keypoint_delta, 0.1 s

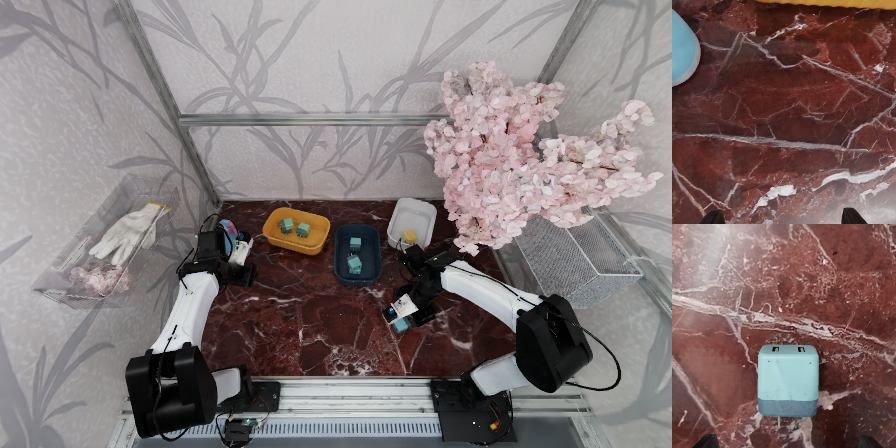R 216 798 315, -17 98 -9, -46 1 89, 69. L -270 735 418, 12 86 49, 97 0 -23, 56. Camera 879, 0 77 64, 100 0 0

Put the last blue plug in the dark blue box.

R503534508467496500471488492 L500500500496500501505500499
